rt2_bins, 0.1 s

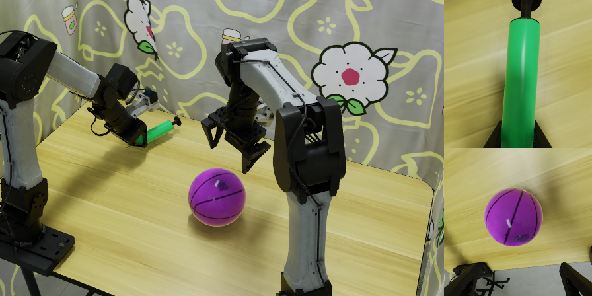R 232 -66 203, -2 17 -99, -35 -92 -15, 91. L 377 251 33, 43 -17 -89, -34 -94 2, 30. Camera -552 -379 907, 72 30 -63, 40 -92 1

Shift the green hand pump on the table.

0 128 128 128 128 128 128 14 130 127 128 129 128 127 255
